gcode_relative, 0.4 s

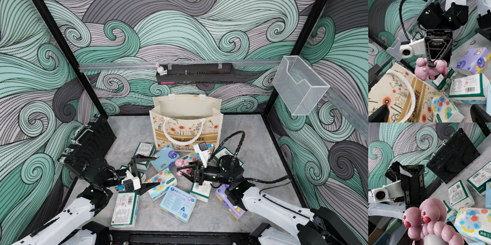R 214 -11 239, 18 98 -2, 67 -14 -73, 37. L 199 88 244, 18 -98 -1, -70 -12 -70, 94. Camera -65 -48 802, 68 4 -73, 2 -100 -4

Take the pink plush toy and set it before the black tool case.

T1 G91 G1 X0.0 Y-0.6 Z-0.4 A0.0 B0.2 C-0.1 S0.0
T2 G91 G1 X-0.2 Y0.3 Z-0.4
